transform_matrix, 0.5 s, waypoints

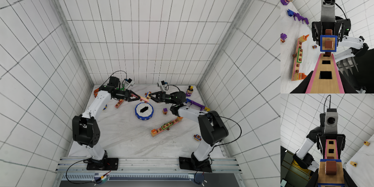R 341 -3 321, 5 98 19, 50 14 -85, 31. L 323 73 318, -8 -98 -19, -50 -13 86, 31. Camera -129 61 893, 65 0 -76, 0 -100 0
right matrix: 0.862 0.503 0.053 0.341 -0.141 0.138 0.980 -0.003 0.486 -0.853 0.190 0.321; gripper: 0.031
left matrix: 0.865 -0.496 -0.077 0.323 -0.159 -0.126 -0.979 0.073 0.476 0.859 -0.188 0.318; gripper: 0.031

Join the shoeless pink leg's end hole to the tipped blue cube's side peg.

right matrix: 0.863 0.502 0.063 0.342 -0.148 0.132 0.980 -0.002 0.484 -0.855 0.188 0.320; gripper: 0.000
left matrix: 0.858 -0.506 -0.083 0.328 -0.171 -0.129 -0.977 0.069 0.484 0.853 -0.197 0.324; gripper: 0.000
